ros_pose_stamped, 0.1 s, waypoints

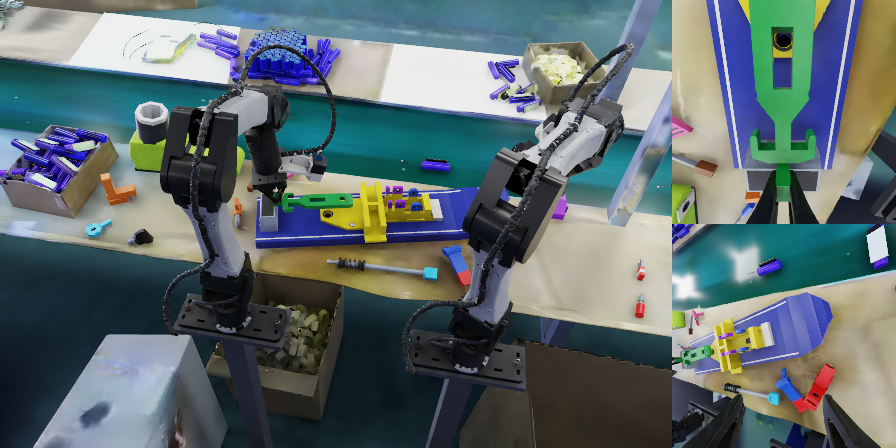R 281 -268 189, 41 43 -81, -2 -88 -48, 64. L 252 194 89, 3 -10 -99, -97 -25 0, 10. Camera -579 -89 970, 66 12 -74, 19 -98 0
right_pose: {position: {x: 0.2814, y: -0.2680, z: 0.1888}, orientation: {x: -0.949, y: 0.059, z: -0.200, w: 0.238}}
right_gripper: {position: 0.0637}
left_pose: {position: {x: 0.2523, y: 0.1937, z: 0.0891}, orientation: {x: 0.790, y: -0.611, z: 0.044, w: 0.031}}
left_gripper: {position: 0.0099}

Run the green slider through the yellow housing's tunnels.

right_pose: {position: {x: 0.2820, y: -0.2685, z: 0.1894}, orientation: {x: -0.949, y: 0.060, z: -0.198, w: 0.237}}
right_gripper: {position: 0.0644}
left_pose: {position: {x: 0.2522, y: 0.1835, z: 0.0991}, orientation: {x: 0.780, y: -0.620, z: 0.058, w: 0.054}}
left_gripper: {position: 0.0000}
